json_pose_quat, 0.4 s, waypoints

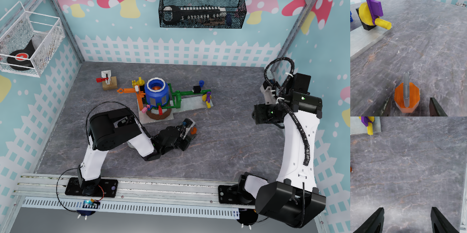R 237 -337 230, 48 7 -87, 14 -99 0, 55. L 265 -92 27, 64 -68 -37, -73 -69 1, 44. Camera -198 -32 845, 56 2 -83, 5 -100 1
{"right": {"position": [0.237, -0.337, 0.230], "rotation": [0.019, -0.965, -0.067, -0.252], "gripper": 0.055}, "left": {"position": [0.265, -0.092, 0.027], "rotation": [0.224, 0.762, -0.325, 0.513], "gripper": 0.044}}

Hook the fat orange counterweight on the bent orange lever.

{"right": {"rotation": [0.021, -0.965, -0.068, -0.252], "gripper": 0.056}, "left": {"position": [0.274, -0.098, 0.015], "rotation": [0.217, 0.770, -0.324, 0.505], "gripper": 0.045}}
